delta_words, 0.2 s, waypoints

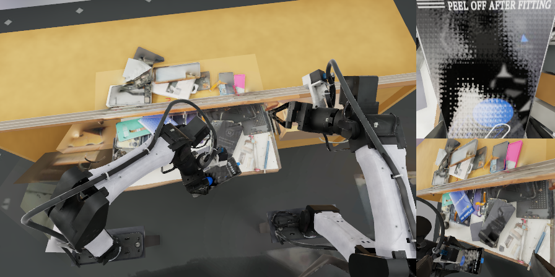R 191 617 293, -62 66 43, 77 61 18, 92. L -34 793 152, 35 88 -32, 30 -43 -85, 72. Camera 873, -2 94 35, 100 2 0

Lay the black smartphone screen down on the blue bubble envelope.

R left 46 down 9 near 18 tipnear 4 ccw 4 tipleft 14 L left 6 up 35 away 8 tipnear 5 ccw 10 tipright 12 close 40
